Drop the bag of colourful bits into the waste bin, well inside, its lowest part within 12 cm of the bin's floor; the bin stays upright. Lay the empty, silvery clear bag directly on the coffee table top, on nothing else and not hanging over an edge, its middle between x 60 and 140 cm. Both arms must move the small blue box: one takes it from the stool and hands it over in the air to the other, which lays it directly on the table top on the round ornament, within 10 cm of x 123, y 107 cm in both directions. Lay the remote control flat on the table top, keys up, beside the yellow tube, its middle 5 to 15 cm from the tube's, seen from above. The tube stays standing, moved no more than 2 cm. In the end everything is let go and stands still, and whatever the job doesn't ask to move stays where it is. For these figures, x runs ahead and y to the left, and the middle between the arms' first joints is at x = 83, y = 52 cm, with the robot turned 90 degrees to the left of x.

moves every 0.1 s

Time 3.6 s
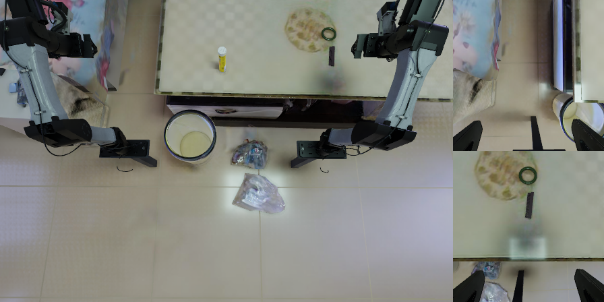C578 R615672374503587549600498498092 L376674373501588547600499500092

R490509494497497499500 L487505503
R479519489495494498500 L475511506499498500500
R471524484494491497500 L466515509
R479513487497495496500 L476511509
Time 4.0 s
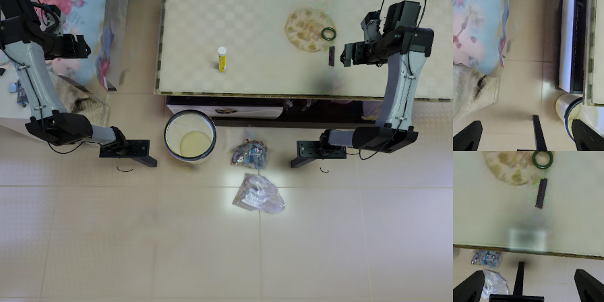C578 R608680370499591541600497508092 L367678374498590544600499506092

R483512487498496496500 L477510508501503499500
R482517486497495495500 L474509508502503499500
R478523484496493495500 L468511509502502500500
R484515489498496496500 L477509508502504500500
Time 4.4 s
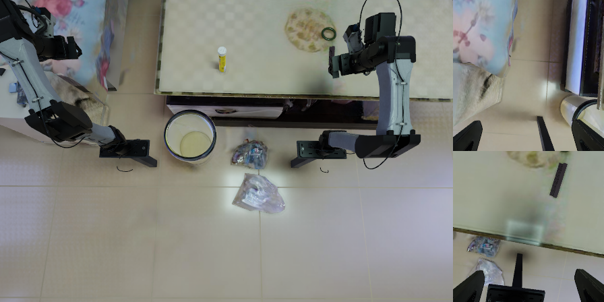C578 R600687364500594535598494518092 L357682375497590544600499508092

R485516488499496495500 L477509507502504499500
R484520487498495495500 L473508507503504499500
R481525483497493494500 L466511507502503499500
R487517489499496495500 L476508507502504500500
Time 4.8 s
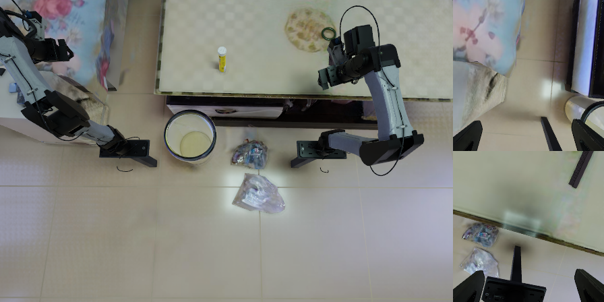C578 R594696359501596529595490529092 L347686376498590543600498510092

R488518490499496495500 L476506507503505500494
R486521489500495495500 L472504508505504500494
R482527485498493494500 L464506508504503500500
R488518489499496496500 L472502509504504501500
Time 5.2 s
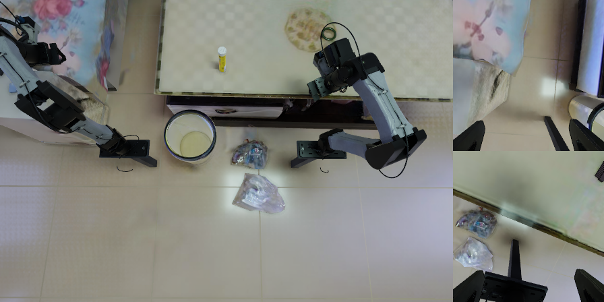C578 R588705353504597524591486539092 L337692375500591541599496510087

R488518490500497496500 L472499510505504502500
R486522489501496496500 L468497510507504503500
R483528485499494495500 L461500510506503502500
R489519490500497496500 L471499509505504502500
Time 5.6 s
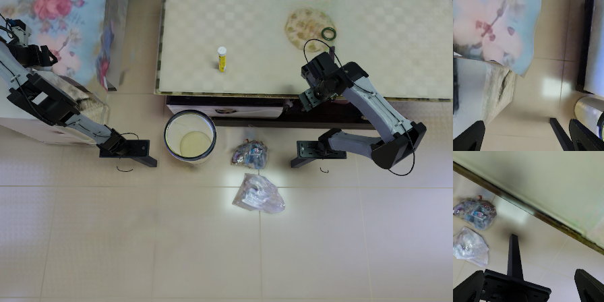C578 R583714348507598520586483549092 L327695376500591541599495510087

R488519490500497496500 L471500509505504502500
R485523489500496496500 L467499510506504503500
R482530485499494495500 L460501509506503503500
R488522490500497496500 L469501509505503502500
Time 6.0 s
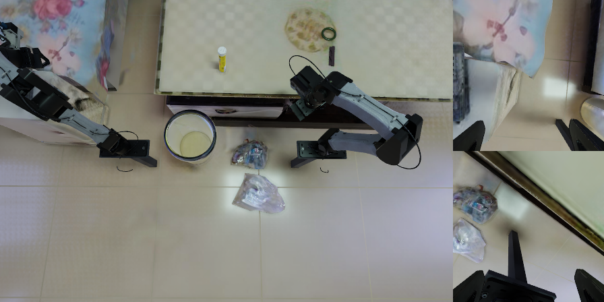C578 R578722342510598518580481557092 L317699376500591541599495510087

R488522489500498496500 L470502508505503502493
R485524487500497496500 L466501509506503503493
R482529483499496496500 L460503508506503502500
R487521488500498497500 L468502507505503502500
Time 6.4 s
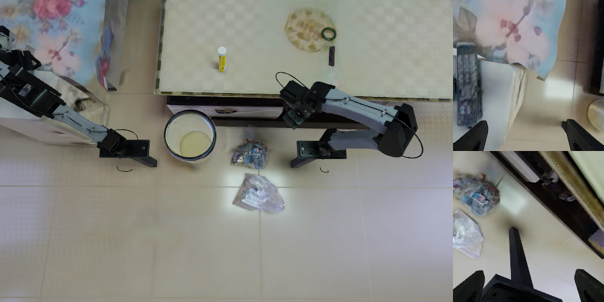C578 R573731336514598516574479564092 L306703376500591542599495510080

R487521487500499498500 L470503506505502502500
R483523485500499498500 L468502505506502502500
R482529480499498497500 L461504504506501502500
R487521485499500498500 L469504503505501502500
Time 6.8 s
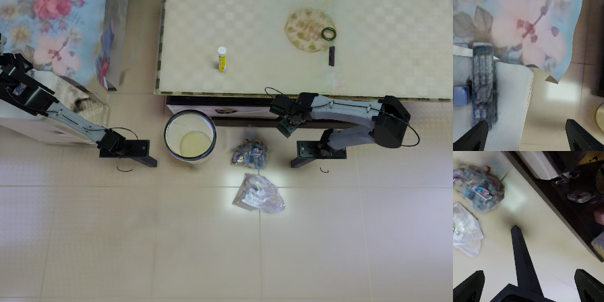C578 R568740331517597515569477569092 L296707376498590543599496512080

R487521483499501498500 L471506502504501501494
R483523481498500499500 L469505502505500502494
R481528475497499498500 L463507500505499502500
R487521480497501499500 L471507499505500501500
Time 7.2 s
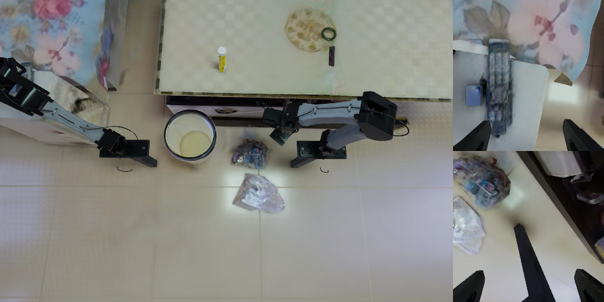C578 R563747324519597514565476572092 L286711374497590544599497514075

R487521479497502500500 L472510501505500502500
R484524477498502500500 L472512504505499502500
R483528472497501499500 L467515505505498503500
R489521478497502499500 L473512504505499502500
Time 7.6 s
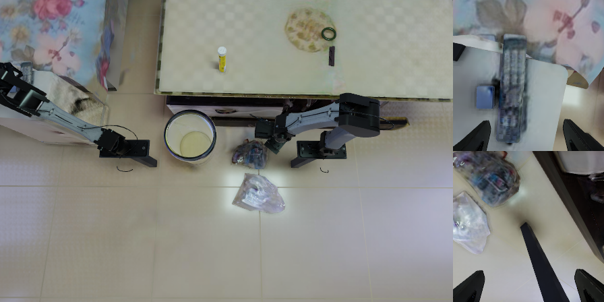C578 R559756317521597512563477574092 L278718373495590544599497517075

R489521477497502500500 L481510505505499502500
R486523475498501501500 L487506508505500502500
R485528470497500500500 L490507510505500502500
R489520477 L494509509504501500500
